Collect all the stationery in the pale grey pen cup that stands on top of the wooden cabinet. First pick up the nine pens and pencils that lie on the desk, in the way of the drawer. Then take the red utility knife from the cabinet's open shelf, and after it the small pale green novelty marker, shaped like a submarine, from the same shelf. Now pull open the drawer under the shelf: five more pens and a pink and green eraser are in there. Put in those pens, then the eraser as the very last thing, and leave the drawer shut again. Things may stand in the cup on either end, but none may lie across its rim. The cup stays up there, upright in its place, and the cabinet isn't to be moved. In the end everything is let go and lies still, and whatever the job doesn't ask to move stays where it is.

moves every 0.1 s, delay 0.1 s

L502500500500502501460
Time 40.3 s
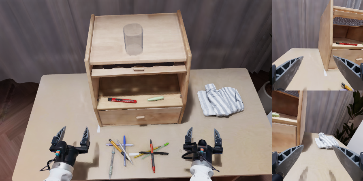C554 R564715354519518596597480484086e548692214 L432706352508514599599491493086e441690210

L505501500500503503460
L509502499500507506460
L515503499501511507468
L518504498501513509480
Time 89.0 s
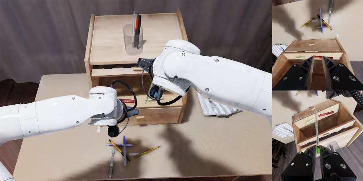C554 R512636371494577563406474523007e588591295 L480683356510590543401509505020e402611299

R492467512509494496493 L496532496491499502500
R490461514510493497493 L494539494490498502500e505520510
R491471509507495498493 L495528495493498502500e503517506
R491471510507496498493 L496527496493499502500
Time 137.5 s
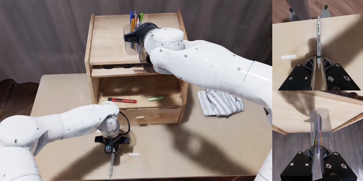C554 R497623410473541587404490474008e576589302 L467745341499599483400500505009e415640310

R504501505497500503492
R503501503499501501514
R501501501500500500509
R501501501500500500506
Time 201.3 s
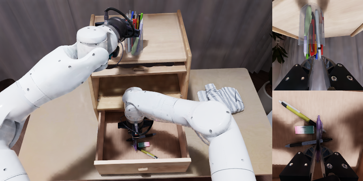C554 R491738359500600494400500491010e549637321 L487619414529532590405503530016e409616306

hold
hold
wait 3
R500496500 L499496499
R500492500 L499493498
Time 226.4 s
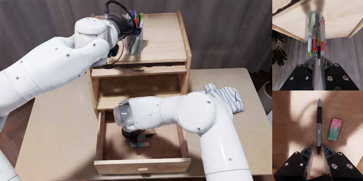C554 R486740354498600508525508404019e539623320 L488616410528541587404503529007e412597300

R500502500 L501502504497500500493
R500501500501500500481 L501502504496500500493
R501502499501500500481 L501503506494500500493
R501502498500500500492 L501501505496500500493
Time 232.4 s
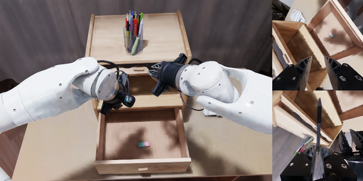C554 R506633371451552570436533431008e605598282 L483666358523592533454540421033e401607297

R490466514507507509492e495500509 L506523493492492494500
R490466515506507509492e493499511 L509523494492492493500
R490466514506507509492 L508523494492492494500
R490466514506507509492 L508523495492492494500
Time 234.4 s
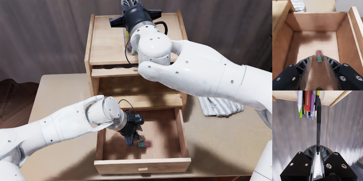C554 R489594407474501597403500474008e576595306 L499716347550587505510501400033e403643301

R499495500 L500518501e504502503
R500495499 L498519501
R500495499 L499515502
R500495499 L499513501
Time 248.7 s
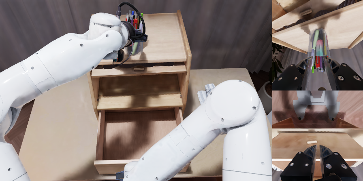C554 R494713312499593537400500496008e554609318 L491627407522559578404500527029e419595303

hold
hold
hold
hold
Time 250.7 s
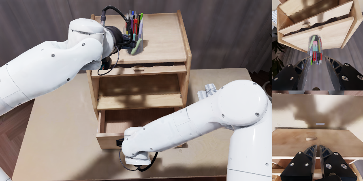C554 R493714346498589546400501495008e558609317 L481621392521559578404499526042e406594293

R501499528 L485497482e482509488
R500498528502501501500 L485498485e484511490
R499499531503500501500 L483500484
R501498533504501500500 L481498485
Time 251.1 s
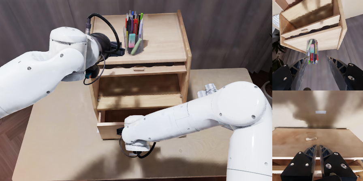C554 R492714358498587548400500495008e559611318 L474620384521559578404499526049e398597287

R501499527 L486497487
R500499515 L493497493
R500499513502500500500 L495498495
R500500513 L493498494
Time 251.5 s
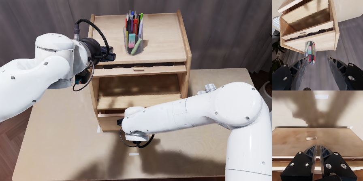C554 R492714367498586551400501496008e558613319 L468621380521559578404499526049e393600282

R501499514 L493498494
R501499511 L495498495
R501499510 L496498496
R501499508 L497497497
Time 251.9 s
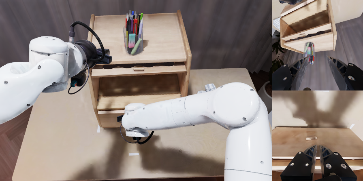C554 R492714371498586551400500495008e557613319 L466621378521559578404499526049e392601280

R501499507502501500500 L499497498
R501499508 L500498499
R501499509
R501499507 L500498500
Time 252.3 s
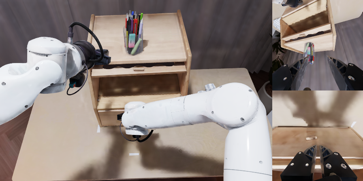C554 R492714373498585552400500496008e556614319 L466620378521559578404499527049e391601280

R501499504
R500499502
hold
Re504503500
Re504503500
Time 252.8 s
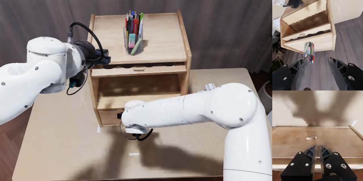C554 R492714374498585553400501496008e556614319 L466620378521559578404499526049e391601280

hold
hold
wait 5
R501496496
R501492491
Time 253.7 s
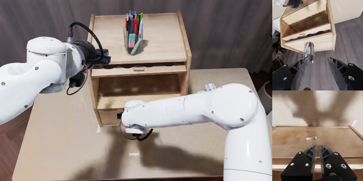C554 R492713374498585553400500496008e557614319 L466620378521559578404499526049e391601280

R500486481500499500540
R499484472499499500540
R499485472498499500527
R498488476499499500508
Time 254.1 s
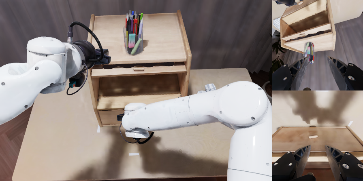C554 R493707368499584554400500497044e560610318 L466620378521559578404499526049e391601280

R499494485
R499500491
R500503495
R499503495
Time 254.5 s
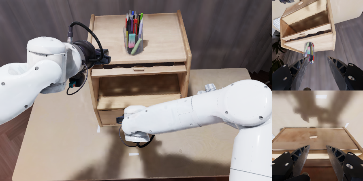C554 R493704365498584554400500497048e561608317 L466620378521559578404499526049e391601280

R499503495
R499502496
R500502497
R500501498
hold
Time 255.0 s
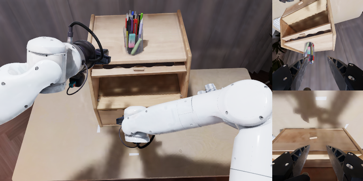C554 R492704364498584554400500496048e561608317 L466620378521559578404499526049e391601280

hold
hold
hold
hold
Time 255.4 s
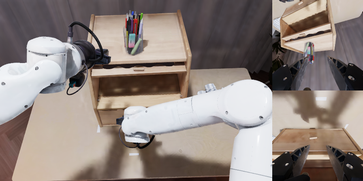C554 R492704363498585553400500496048e561608317 L466620378521559578404499526049e391601280

hold
hold
hold
hold
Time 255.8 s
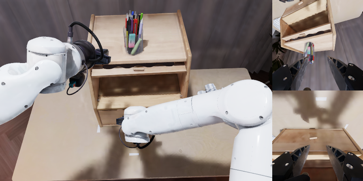C554 R492704363498585553400500496048e561608317 L466620378521559578404499526049e391601280

hold
hold
hold
hold
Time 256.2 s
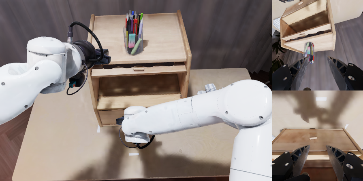C554 R492705363498585553400500496048e561608317 L466620378521559578404499526049e391601280

done
